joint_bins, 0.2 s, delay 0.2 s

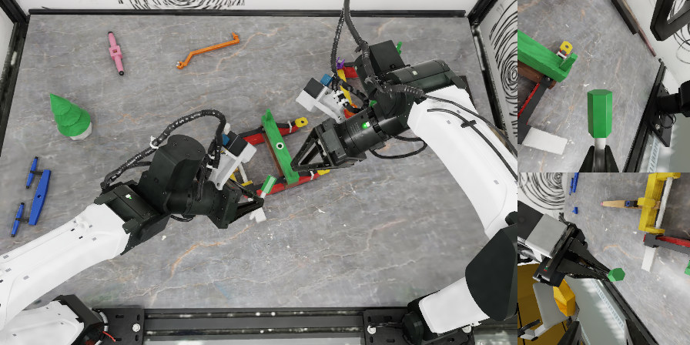R joints 18 96 82 -74 -53 -6, 252 -80 215, -23 77 -60, 30 -53 -79, 35. L joints -41 79 41 -2 34 -21, 212 -4 144, 11 -84 -54, -63 -48 62, 7. Camera -7 5 853, 36 -2 -93, -1 -100 2

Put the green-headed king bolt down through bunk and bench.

128 128 128 128 128 128 97 129 129 128 129 129 128 0
